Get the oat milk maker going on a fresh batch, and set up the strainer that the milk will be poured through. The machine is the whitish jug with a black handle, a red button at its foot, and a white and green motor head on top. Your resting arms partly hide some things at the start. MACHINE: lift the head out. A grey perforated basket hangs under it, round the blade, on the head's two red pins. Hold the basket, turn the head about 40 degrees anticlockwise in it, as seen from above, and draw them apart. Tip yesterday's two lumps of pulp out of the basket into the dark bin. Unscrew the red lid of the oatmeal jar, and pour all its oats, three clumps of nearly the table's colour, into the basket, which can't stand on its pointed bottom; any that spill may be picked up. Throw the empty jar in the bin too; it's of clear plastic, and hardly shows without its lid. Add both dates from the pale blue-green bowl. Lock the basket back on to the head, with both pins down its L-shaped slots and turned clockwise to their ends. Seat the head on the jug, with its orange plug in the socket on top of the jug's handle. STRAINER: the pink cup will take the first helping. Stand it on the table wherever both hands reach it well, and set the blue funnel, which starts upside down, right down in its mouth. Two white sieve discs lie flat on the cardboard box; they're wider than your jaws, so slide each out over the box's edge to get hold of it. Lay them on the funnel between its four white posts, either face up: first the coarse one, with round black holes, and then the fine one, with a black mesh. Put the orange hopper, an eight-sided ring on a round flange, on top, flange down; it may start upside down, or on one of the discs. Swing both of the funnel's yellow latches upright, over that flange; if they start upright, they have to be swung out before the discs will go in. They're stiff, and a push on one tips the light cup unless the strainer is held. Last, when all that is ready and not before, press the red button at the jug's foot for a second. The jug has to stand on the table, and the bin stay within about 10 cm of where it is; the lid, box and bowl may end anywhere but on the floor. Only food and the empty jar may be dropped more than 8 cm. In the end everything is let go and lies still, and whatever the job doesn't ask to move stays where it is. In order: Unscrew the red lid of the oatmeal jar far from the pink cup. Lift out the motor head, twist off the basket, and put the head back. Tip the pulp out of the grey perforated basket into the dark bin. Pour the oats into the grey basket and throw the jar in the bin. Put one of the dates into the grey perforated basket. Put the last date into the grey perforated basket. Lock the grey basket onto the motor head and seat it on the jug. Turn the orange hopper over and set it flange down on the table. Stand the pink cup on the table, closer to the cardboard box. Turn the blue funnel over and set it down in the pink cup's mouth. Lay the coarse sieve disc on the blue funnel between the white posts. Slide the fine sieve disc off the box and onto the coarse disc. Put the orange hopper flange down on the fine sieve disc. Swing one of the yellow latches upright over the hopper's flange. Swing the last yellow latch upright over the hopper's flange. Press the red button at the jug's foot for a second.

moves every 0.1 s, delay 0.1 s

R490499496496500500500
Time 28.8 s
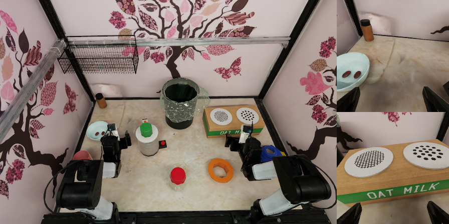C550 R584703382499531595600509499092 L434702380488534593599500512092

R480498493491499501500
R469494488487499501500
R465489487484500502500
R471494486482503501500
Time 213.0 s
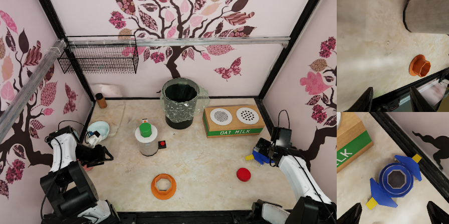C550 R619699357534580549580502440091 L429692340551585512585448507054

L461494498492495520500
L457497500492495521500
L453501501492494522500
L455501502493495521500
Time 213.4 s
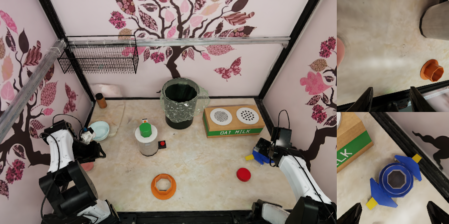C550 R619699357534580549580502440091 L420690343535593511592463512054

L454502505495495522500
L455503505495495521500
L457504505495495520500
L460503505496495518500
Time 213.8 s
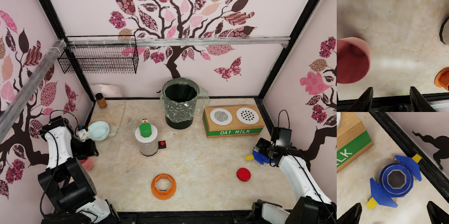C550 R619699357534580549580502440091 L411691345520597510596478515054

L466502503497496515500
L470500502497496513500
L472500501497497512500
L474500501497497511500
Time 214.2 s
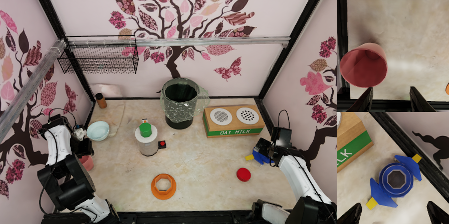C550 R619699357534580549580502440091 L405693347511599509598488517054

L476500501497497511500
L477499501497497511500
L477498501498497511500
L478498501498497510500
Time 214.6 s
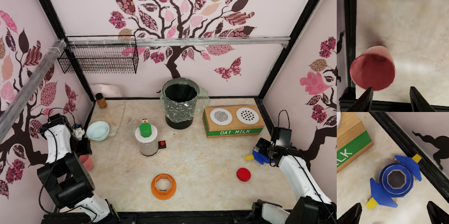C550 R619699357534580549580502440091 L402694348506599508598493518054

L481498500498497509500
L483498499497497507500
L485497498497497506500
L486496497498498506500
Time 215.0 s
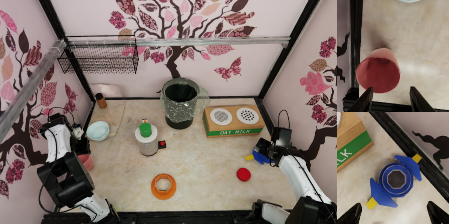C550 R619699357534580549580502440091 L400695349503600508598496519054

L487496496498498506500
L487496496498498506500
L489496497498498505500
L492497498499499504500
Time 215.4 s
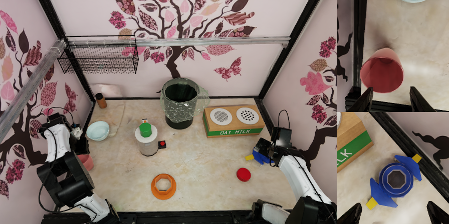C550 R619699357534580549580502440091 L398694349500600508598498520054

L496499498
hold
hold
hold
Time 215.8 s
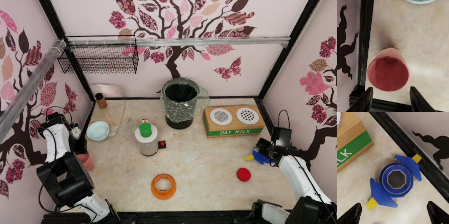C550 R619699357534580549580502440091 L397694349497600507598501521054

hold
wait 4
L499507500499499500538
L497514500499499500538
L496521501499498499520
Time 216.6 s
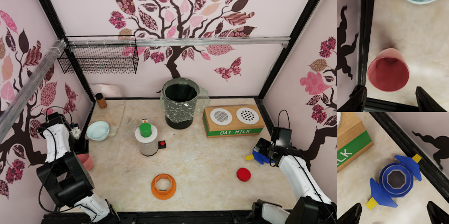C550 R619699357534580549580502440091 L397694349497600507598501521081

L495525501
L495523502
L496520503
L497516504
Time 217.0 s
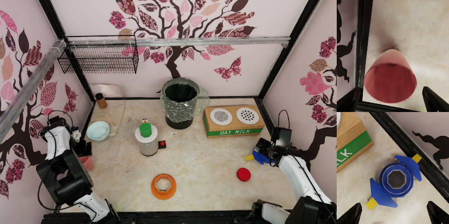C550 R619699357534580549580502440091 L395700348498600506598501522091

L498514503
L499514502
L500511501
L500511501
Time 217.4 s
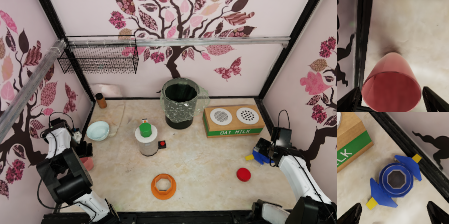C550 R619699357534580549580502440091 L395704349497600507597501522091

L500512501
L500513501
L501510500
L501507500
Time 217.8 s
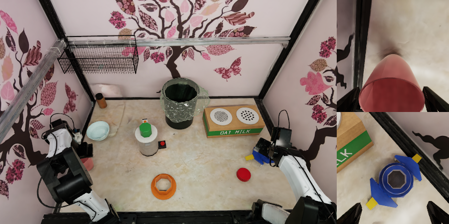C550 R619699357534580549580502440091 L395706349497600507597501522091

L501505500
L501505500
L501505499
L502505499
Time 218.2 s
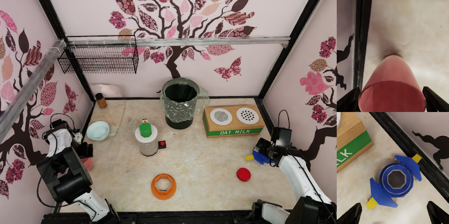C550 R619699357534580549580502440091 L394706350497600507597501522091

L502503499
hold
hold
hold
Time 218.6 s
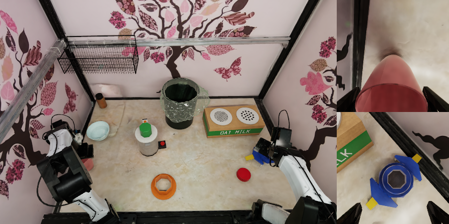C550 R619699357534580549580502440091 L395707349498600506597501522091

R503504502501501500500 L500500500500500500495
R506508504 L500500500500500500495
R512516509502502501500 L500500500500500500495
R515524512 L500500500500500500495
R514525515502501501500 L500500500500500500495
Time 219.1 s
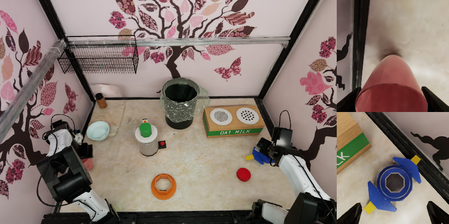C550 R622702358535580548578503438091 L395707349498600506597501522085

R512522517504499500500 L500500500500500500495
R510517518505498499500 L500500500500500500495
R510515518504498499500 L500500500500500500495
R507512516503498499500 L502494500500500500495
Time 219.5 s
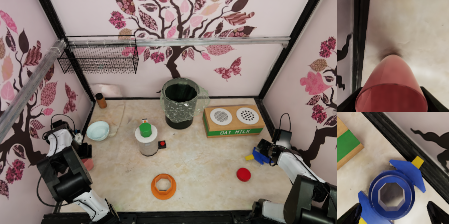C550 R626710362535581548577504437091 L395707349498600506597501522078

R505510513503498499500 L503488500500501500495
R503505508503498499500 L511478499500503500495
R502502505 L518468499500505500495
R500503502 L529463499500509501508
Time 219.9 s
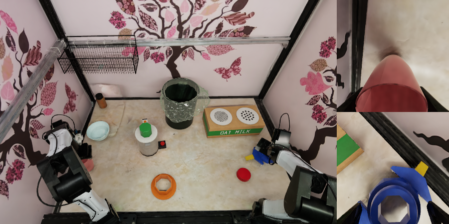C550 R628712365535579550578505437091 L396707349499600504598500522076

R499504501 L537461498501511501500
R499504500 L534467496501510501500
R498505500 L535473493500510501500
R499504499 L537478492499511501500
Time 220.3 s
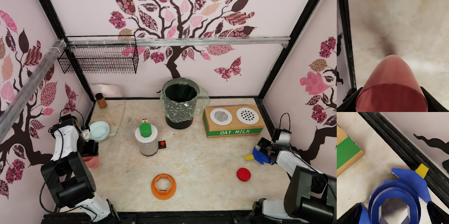C550 R628712366536578551578505438091 L406699349500600504599500511076

R499503499 L542479491499512501500
L532483491499509501500
L531485488498509500500
L534487488498509500500
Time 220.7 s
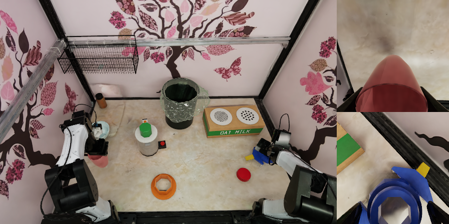C550 R628713365535579551579505438091 L418694348500600503600500498076

L541485487498512500500
L533486488499509500500
L531486487499509500500
L533487487499509500500
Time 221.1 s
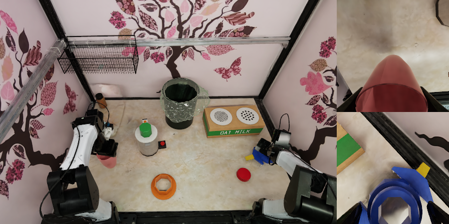C550 R628713365535579551579505438091 L430692347501600501599499486076

L541486487499512500500
L533487488499509500500
L531486489500508500500
L533485490500508500500
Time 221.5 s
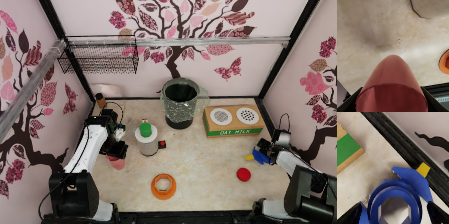C550 R628713365535579551579505438091 L441690344501600498596499473076

L540483491501511499500
L531483493502509499500
L530483494502508499500
L534484494501509499500
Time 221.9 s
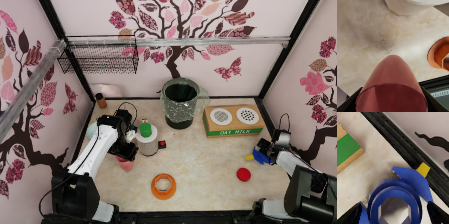C550 R628713365535579551579505438091 L453689342501600497592498462076

L542484495501511499500
L532487496501508499500
L531491497500508499500
L534492498500509499500
